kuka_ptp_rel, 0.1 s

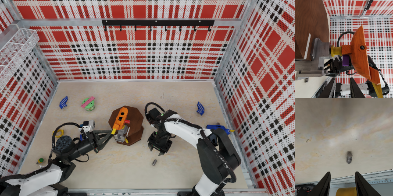R joints 35 95 64 -61 -16 65, 201 -112 70, -19 20 -96, -52 -85 -8, 41. L joints -22 64 8 55 37 -89, 238 99 183, 51 -86 -1, -1 -1 100, 22. Camera -124 -61 876, 64 -1 -77, -1 -100 1

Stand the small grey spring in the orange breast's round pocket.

R: PTP_REL {A1 0.07, A2 -0.09, A3 -0.40, A4 0.39, A5 -0.13, A6 0.00}
R: GRIP(39.9)
L: GRIP(21.7)
